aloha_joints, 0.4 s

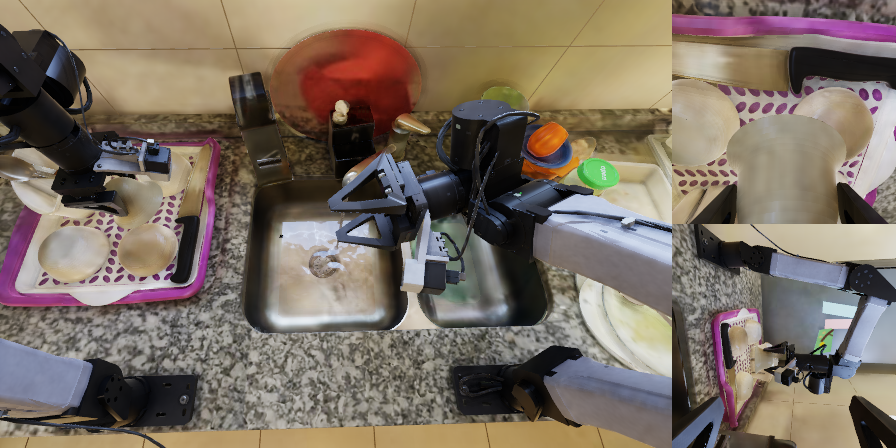R joints 25 80 43 9 -77 -117, 207 -29 375, -23 97 -9, 1 10 100, 92. L joints 5 102 86 -76 2 90, 317 334 272, -4 -2 -100, -100 -8 4, 69. Camera 51 -11 710, 42 -2 -91, -3 -100 1
[0.079, 1.777, 1.505, -1.328, 0.035, 1.570, 0.75, 0.428, 1.400, 0.750, 0.162, -1.347, -2.037, 1.00]

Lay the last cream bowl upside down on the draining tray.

[0.112, 1.828, 1.527, -1.273, -0.123, 1.585, 0.50, 0.413, 1.395, 0.736, 0.128, -1.347, -2.017, 1.00]
